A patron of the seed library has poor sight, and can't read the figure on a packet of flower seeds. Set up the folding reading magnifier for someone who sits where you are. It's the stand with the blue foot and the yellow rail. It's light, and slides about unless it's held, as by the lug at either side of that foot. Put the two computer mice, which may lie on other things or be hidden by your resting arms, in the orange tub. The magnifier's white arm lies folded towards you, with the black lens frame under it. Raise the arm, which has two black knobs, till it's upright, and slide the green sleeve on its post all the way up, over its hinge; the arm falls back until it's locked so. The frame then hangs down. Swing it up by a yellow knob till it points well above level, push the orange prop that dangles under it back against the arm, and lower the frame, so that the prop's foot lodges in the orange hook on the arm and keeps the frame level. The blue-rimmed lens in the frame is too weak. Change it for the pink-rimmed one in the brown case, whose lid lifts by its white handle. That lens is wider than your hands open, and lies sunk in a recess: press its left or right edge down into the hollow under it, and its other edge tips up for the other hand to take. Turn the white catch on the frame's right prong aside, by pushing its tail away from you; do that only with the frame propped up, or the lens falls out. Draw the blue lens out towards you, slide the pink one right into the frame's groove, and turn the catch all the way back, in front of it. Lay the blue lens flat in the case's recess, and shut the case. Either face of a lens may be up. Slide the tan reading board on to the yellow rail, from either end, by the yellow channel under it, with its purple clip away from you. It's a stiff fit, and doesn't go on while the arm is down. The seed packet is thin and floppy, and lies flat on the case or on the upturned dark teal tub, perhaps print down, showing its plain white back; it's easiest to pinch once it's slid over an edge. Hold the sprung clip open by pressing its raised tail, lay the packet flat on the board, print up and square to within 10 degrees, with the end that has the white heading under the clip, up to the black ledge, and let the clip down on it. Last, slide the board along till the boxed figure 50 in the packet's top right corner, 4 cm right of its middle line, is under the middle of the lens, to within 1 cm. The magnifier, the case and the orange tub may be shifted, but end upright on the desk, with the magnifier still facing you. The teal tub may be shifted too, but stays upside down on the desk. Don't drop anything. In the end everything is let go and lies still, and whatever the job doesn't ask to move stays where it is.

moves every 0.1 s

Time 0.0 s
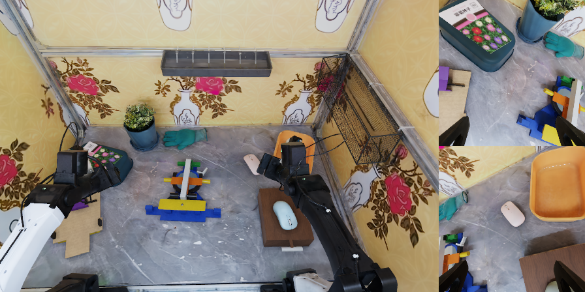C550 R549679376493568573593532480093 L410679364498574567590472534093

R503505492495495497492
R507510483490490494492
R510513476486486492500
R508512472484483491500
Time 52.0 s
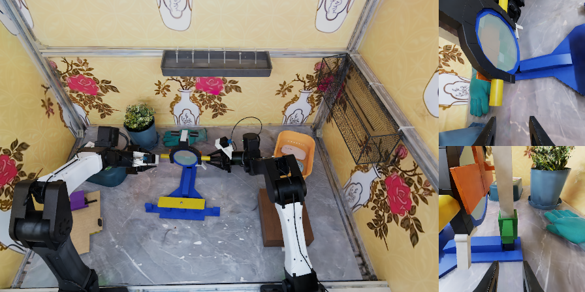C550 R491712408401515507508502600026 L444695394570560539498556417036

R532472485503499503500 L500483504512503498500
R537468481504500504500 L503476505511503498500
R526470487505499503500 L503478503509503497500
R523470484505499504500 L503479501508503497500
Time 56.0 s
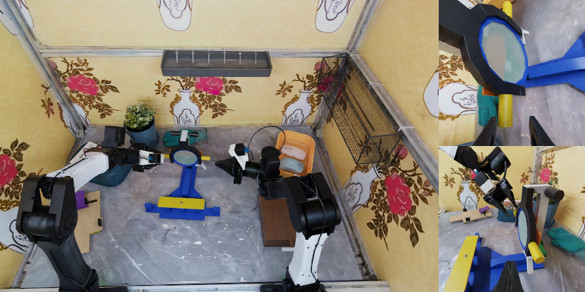C550 R500687384403505522522500597000 L450696398573556540495562422036

L514505514
L508500511503500499500
L503498508
L502498507
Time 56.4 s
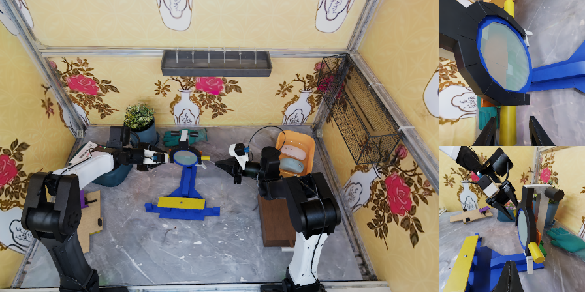C550 R500687384403505522522500597000 L452697400573555541495563423036

L501499506502500499494
L502500505502500500494
L501500504501500500488
L501499503501500500488
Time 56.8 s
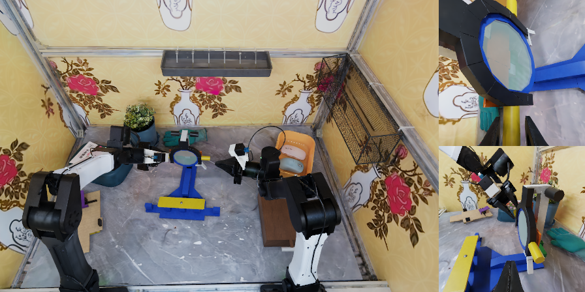C550 R500687384403505522522500597000 L453697401573555541495564423024

L501499501501500500488
L501500500500500500488
L501501499500500500490
L501501499500500500491
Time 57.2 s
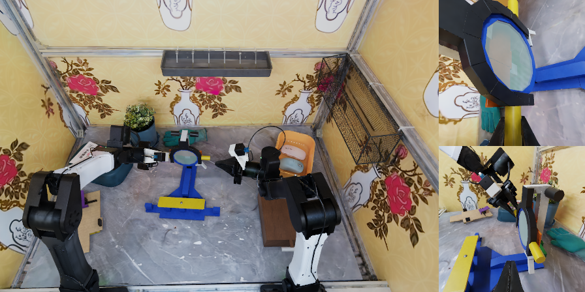C550 R500687384403505522522500597000 L453696402573554542496565424016

L501501499500500500494
L501501499500500500494
L500499486500500500504
L499497474
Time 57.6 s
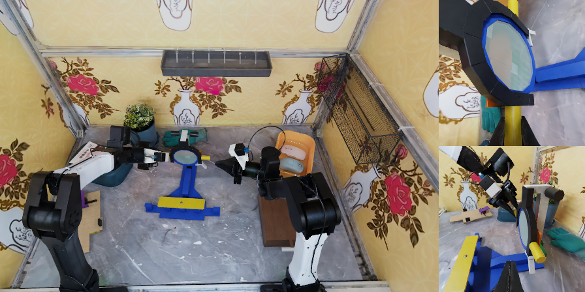C550 R500687384403505522522500597000 L453696401573554543496566425016

L498491462
L497486456
L498479459
L498474461
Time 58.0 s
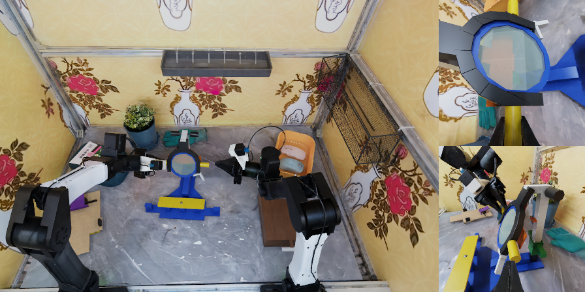C550 R500687384403505522522500597000 L452693390573554543496565424016

L498467466
L498462469
L499458475
L499455480
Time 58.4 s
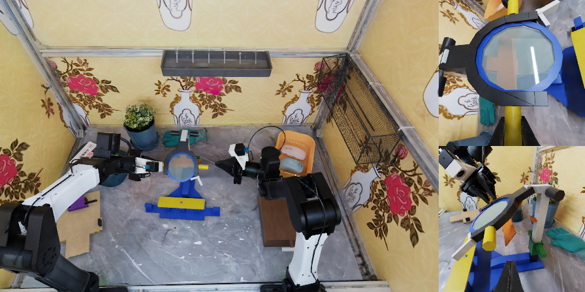C550 R500687384403505522522500597000 L451684383572555542496563423016

L499450488
L500446493
L500444499
L500441505505501499500
